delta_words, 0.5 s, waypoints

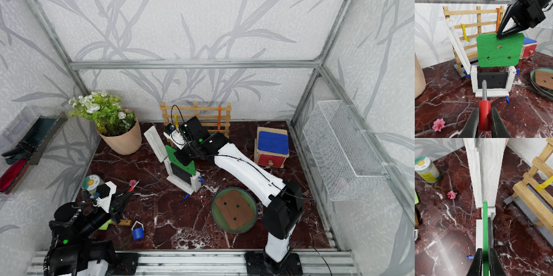R -118 638 448, -56 73 39, 57 0 82, 6. L -287 668 297, 57 21 80, 82 0 -58, 12. Camera 898, -1 78 63, 100 1 0

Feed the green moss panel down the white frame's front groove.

R left 12 down 7 away 7 tipaway 1 ccw 1 tipleft 1 close 6 L right 0 close 12
